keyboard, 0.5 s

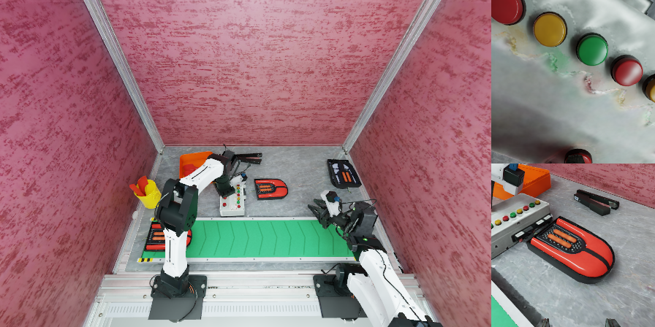R 281 719 383, -61 32 72, 76 -2 65, 34. L -88 815 481, 1 100 3, 51 2 -86, 0. Camera 892, 1 77 64, 100 -1 0

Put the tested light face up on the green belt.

R> d5 f9 w53 k10 q11 l15 z16 L> d32 r44 w15 i2 e5 l7 z40
